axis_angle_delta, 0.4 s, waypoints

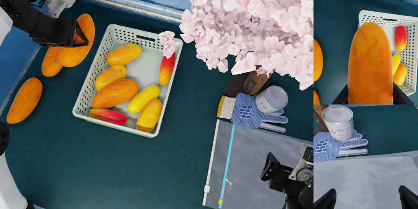R 371 -309 59, 81 1 -59, 1 -100 -1, 92. L 474 341 198, 34 -30 -89, 3 -94 33, 55. Camera 161 6 762, 35 11 -93, 31 -95 0

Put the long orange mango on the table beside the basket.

right gripper: 9.2
left position: -1.1 3.8 -3.5; rotation: 0.13 -0.83 -0.53 4.7; gripper: 1.5
